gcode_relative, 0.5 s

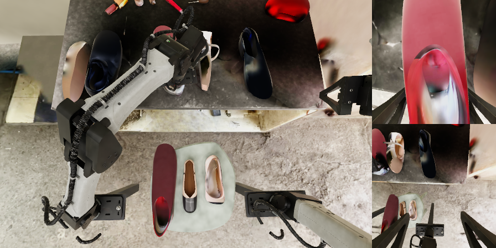R 275 -346 305, 42 4 -91, 4 -100 -2, 93. L 438 34 73, 31 9 -95, 17 -98 -4, 94. Camera 135 2 638, 23 -1 -97, -2 -100 1

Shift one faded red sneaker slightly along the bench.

T2 G91 G1 X-0.3 Y-0.2 Z2.1 A-0.2 B0.1 C-0.1 S53.9
